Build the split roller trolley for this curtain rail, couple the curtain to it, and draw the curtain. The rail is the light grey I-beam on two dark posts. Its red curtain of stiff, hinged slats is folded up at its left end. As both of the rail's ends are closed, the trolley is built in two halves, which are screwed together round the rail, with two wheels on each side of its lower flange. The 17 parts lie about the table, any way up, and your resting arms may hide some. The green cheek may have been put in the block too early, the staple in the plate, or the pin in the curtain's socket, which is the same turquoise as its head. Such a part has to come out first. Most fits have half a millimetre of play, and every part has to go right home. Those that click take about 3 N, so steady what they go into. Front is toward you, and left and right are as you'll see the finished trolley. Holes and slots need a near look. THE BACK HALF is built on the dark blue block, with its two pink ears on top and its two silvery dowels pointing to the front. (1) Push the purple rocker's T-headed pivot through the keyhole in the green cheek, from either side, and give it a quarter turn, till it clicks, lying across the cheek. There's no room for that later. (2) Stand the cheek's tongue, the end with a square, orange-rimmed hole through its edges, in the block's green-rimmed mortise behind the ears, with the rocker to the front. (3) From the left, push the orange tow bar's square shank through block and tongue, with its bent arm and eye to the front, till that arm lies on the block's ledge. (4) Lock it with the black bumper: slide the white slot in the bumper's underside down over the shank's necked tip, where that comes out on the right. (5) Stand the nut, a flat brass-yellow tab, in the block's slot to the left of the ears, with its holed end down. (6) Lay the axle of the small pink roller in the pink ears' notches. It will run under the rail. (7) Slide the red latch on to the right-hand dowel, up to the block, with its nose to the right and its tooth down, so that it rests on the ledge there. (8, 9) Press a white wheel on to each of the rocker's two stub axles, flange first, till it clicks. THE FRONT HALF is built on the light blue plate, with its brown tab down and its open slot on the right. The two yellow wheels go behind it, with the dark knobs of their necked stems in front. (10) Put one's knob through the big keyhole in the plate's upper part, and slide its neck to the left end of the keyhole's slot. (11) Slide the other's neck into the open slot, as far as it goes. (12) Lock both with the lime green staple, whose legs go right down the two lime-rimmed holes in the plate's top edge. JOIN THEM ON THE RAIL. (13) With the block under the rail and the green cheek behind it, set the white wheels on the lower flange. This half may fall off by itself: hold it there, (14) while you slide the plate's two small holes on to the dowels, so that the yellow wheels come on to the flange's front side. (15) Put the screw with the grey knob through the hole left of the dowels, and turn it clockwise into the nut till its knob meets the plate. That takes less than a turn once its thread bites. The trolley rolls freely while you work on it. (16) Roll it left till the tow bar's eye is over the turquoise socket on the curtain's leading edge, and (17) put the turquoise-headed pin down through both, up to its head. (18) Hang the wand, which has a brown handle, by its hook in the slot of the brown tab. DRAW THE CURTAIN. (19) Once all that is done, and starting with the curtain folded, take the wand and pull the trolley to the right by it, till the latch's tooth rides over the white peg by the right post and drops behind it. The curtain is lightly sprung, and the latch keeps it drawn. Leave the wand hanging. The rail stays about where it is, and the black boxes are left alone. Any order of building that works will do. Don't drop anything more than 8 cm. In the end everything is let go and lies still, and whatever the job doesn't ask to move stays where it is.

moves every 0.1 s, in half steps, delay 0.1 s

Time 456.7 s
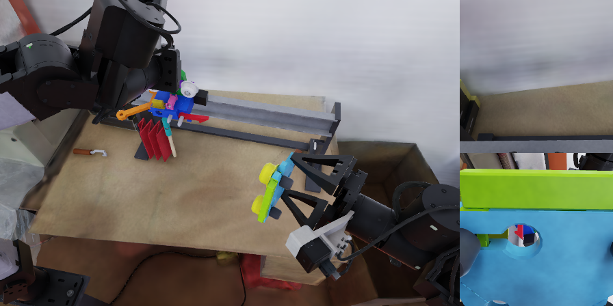C554 R522595306419504558507402516080 L472578360520540589597500478024

L492492497
L494500499
L498506500
L500510500
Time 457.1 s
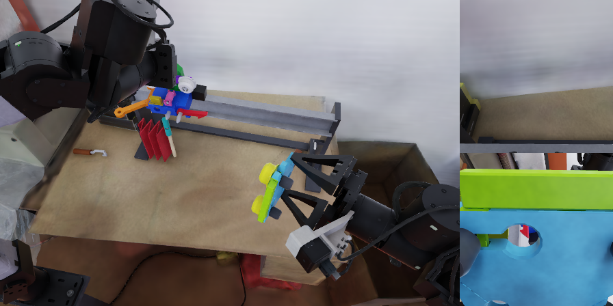C554 R522595306419504558507402516080 L471576360520538590598499479024

L502510500
L502510500
L502508500
L502508500
L502506500
L502506500
L502504500
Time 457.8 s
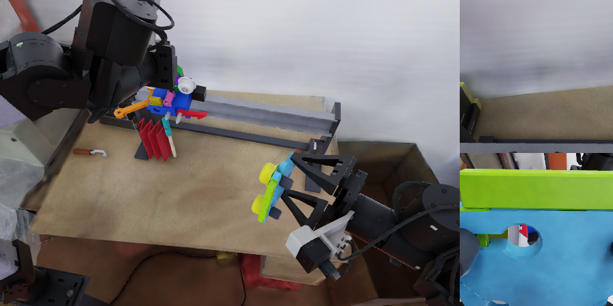C554 R522595306419504558507402516080 L471577360520539590598500479024

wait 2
L509504523498502502490
L520506547498506502490
L526508570496506503490
L536510581496508503490
L545510580496510501490
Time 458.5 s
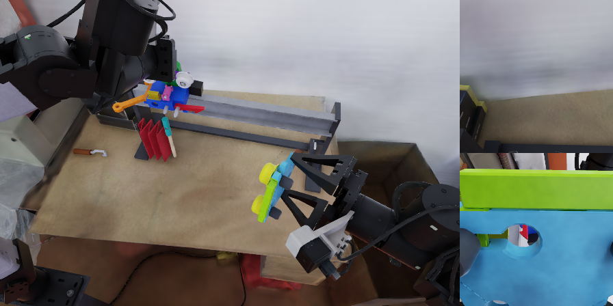C554 R522595306419504558507402516080 L471579370516541590598503481024

L545510576494512501490
L543506576494510499490
L541504576494510499490
L538510571494510501490
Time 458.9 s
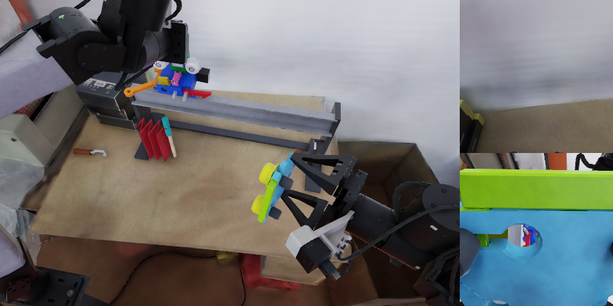C554 R522595306419504558507402516080 L474578381516541590598502482024

L536518569494510503490
L533524560494510503490
L531528556494510501490
L531532546496510500490
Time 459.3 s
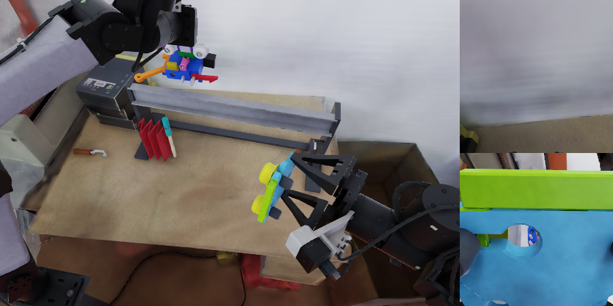C554 R522595306419504558507402516080 L476579392516540590598502482024

L531532542498510498490
L528538534500510496490
L529544528503508492490
L528558522501508494490
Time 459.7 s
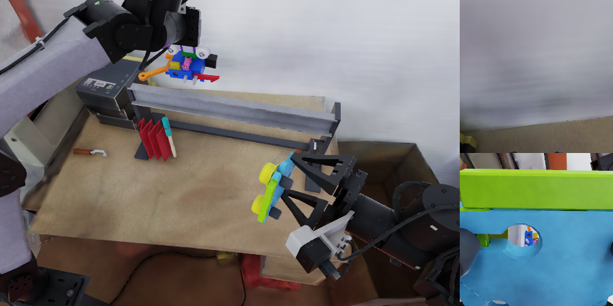C554 R522595306419504558507402516080 L477584396515541590598503482024

L523560513499508496490
L519546506499508494490
L520536504499508492490
L524530501497508492490
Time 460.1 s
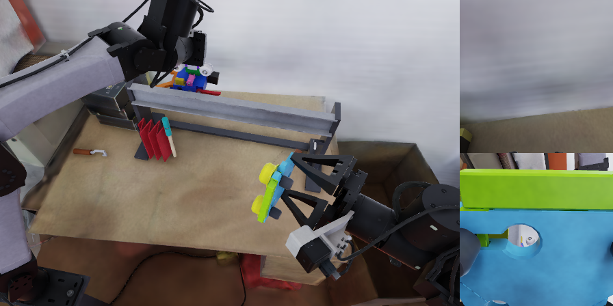C554 R522595306419504558507402516080 L478598397514545588598506482024

L529526497493506491490
L535526494493506491490
L541534493491504493490
L552538488489504495490
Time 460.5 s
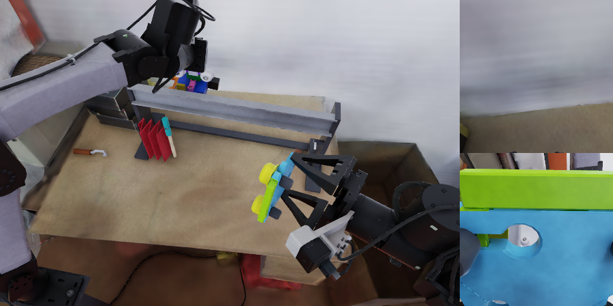C554 R522595306419504558507402516080 L479601397514546588598504482024

L563542482488504497490
L565538478490504499490
L560530475490502501490
L551524476492500501490
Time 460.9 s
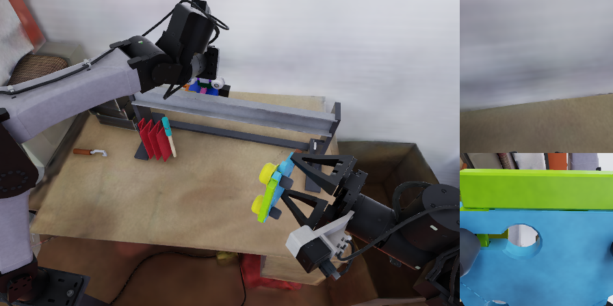C554 R522595306419504558507402516080 L487604394517549586598503479024

L547520478492498501490
L545526477492498501490
L545530475492498503490
L549532476492500503490
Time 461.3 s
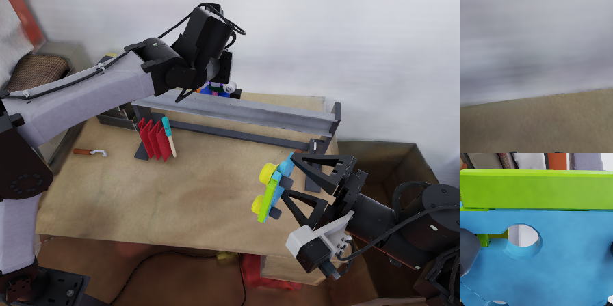C554 R522595306419504558507402516080 L494604390518549585598502479024

L553530476492502503490
L538526483494500503490
L521524491494500503490
L507522495494498503490
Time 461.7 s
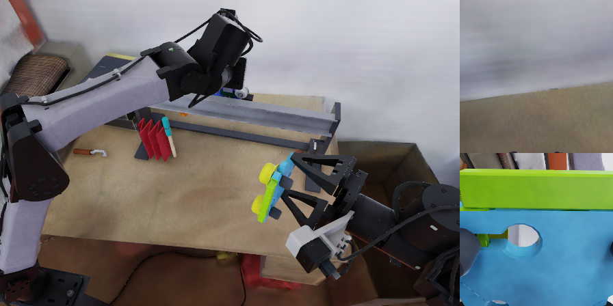C554 R522595306419504558507402516080 L500605387519550584597501477024

L504520500496496503490
L504520500496498503490
L504520500496498503490
L506520499
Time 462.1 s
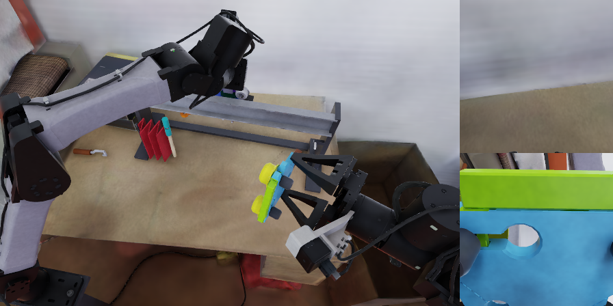C554 R522595306419504558507402516080 L500607388518551584598502478024

L504516499
L502508498
hold
L502496496
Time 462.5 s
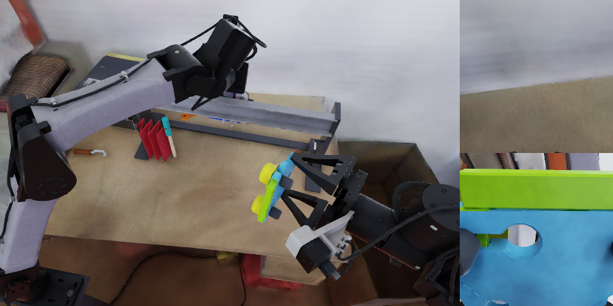C554 R522595306419504558507402516080 L500609388517552583598503479024

L502496498
L502496498
hold
L500496500
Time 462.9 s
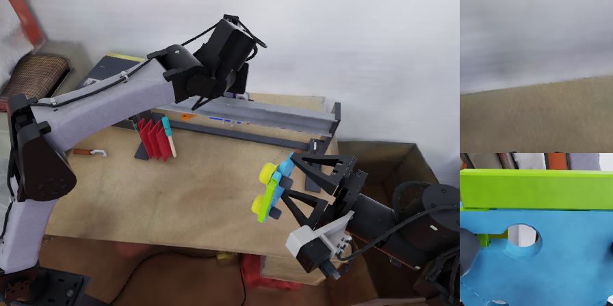C554 R522595306419504558507402516080 L501609387517552584598503478024

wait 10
L499496490
L498494480502498500490
L498494469
L494494463500498502490
L492480469502498498490
L485460478505498495490
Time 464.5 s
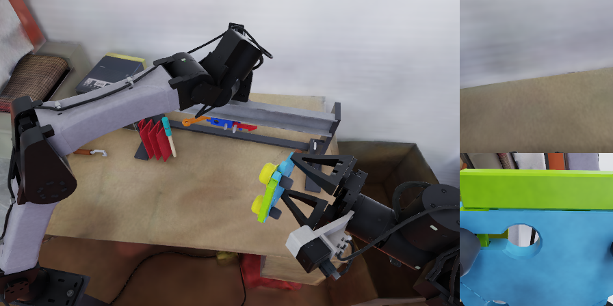C554 R522595306419504558507402516080 L503611383517553583597505477024

L480450485505498493490
L477444491507496493490
L479448491505496493490
L481454494505496493490
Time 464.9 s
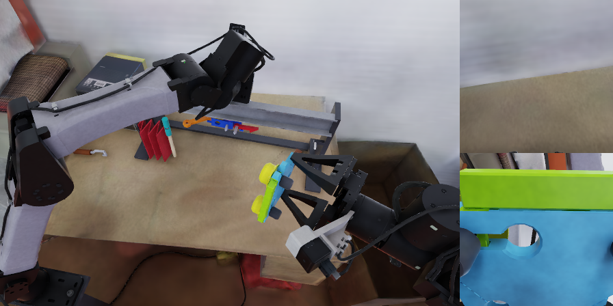C554 R522595306419504558507402516080 L503610382516552584597505478024

L483458492505498493490
L483458492505498495490
L483458492505498495490
L483458492505498495490
L485464492503498494490
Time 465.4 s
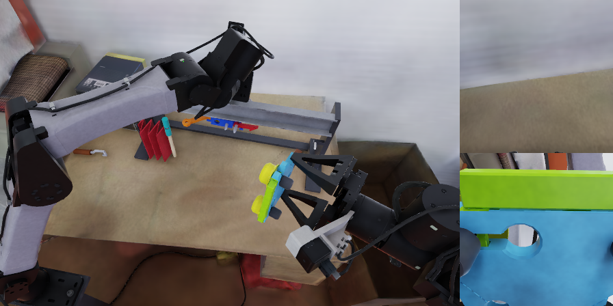C554 R522595306419504558507402516080 L502606382517551584598503479024

L489478495
L494490497
L494492497
L494492497
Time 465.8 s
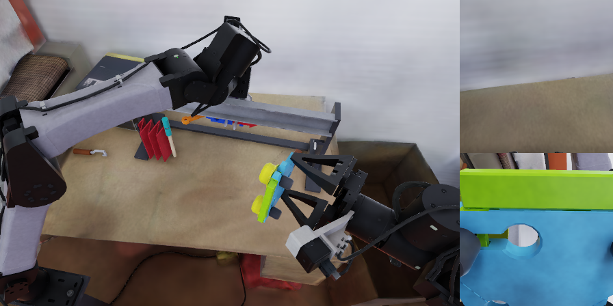C554 R522595306419504558507402516080 L501606382517551585598502479024

L492500501498500504490
L492510503495500505490
L492512499495502505490
L493516495495502507490
L493508493497500506490
